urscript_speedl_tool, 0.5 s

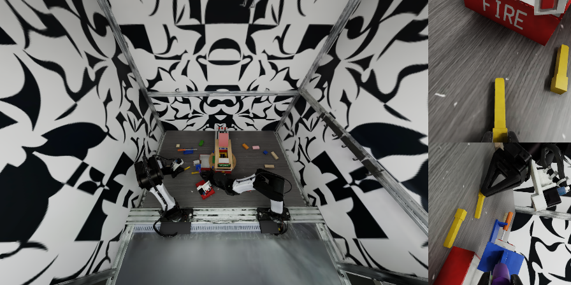R -81 798 347, -80 33 50, -30 -94 13, 14. L -244 886 426, 71 60 36, 50 -7 -87, 10. Camera 904, 1 78 62, 100 -1 0

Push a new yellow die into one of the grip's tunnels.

speedl(in_tool([0.000, 0.000, 0.000, 0.00, 0.00, 0.00]), a=5) # right
rq_move(255) # right
speedl(in_tool([0.079, 0.000, -0.102, -0.22, -0.25, -0.08]), a=5) # left
rq_move(255) # left
